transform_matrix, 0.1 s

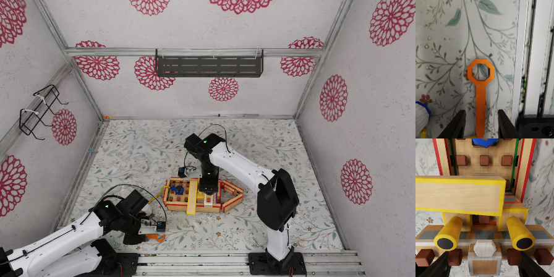R 254 -62 142, 0 0 -100, 100 -5 0, 77. L 93 178 47, 0 -26 -97, -100 0 0, 38. Camera -130 -65 890, 63 1 -77, 0 -100 -1
right matrix: 0.053 0.999 0.003 0.254 0.999 -0.053 0.003 -0.062 0.003 0.003 -1.000 0.142; gripper: 0.077
left matrix: -0.003 -1.000 -0.001 0.093 -0.965 0.003 -0.262 0.178 0.262 0.000 -0.965 0.047; gripper: 0.038

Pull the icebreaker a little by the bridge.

right matrix: 0.053 0.999 -0.006 0.229 0.999 -0.053 -0.005 -0.059 -0.006 -0.006 -1.000 0.150; gripper: 0.036
left matrix: -0.004 -1.000 -0.001 0.093 -0.965 0.004 -0.262 0.179 0.262 0.000 -0.965 0.047
